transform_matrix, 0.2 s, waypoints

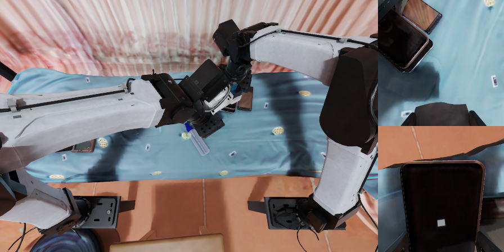R 410 -133 33, 19 -5 -98, -26 -97 0, 75. L 256 -58 88, 22 -44 -87, -89 -46 1, 59. Camera 42 8 559, 38 1 -93, 1 -100 0
right matrix: 0.948 -0.257 0.189 0.410 -0.251 -0.966 -0.053 -0.133 0.197 0.003 -0.980 0.033; gripper: 0.075
left matrix: 0.406 -0.888 0.216 0.256 -0.772 -0.460 -0.439 -0.058 0.489 0.011 -0.872 0.088; gripper: 0.059

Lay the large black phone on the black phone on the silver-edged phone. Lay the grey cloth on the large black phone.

right matrix: 0.950 -0.257 0.174 0.409 -0.251 -0.966 -0.056 -0.134 0.183 0.010 -0.983 0.031; gripper: 0.063
left matrix: 0.406 -0.889 0.212 0.255 -0.775 -0.458 -0.435 -0.057 0.484 0.013 -0.875 0.086; gripper: 0.055
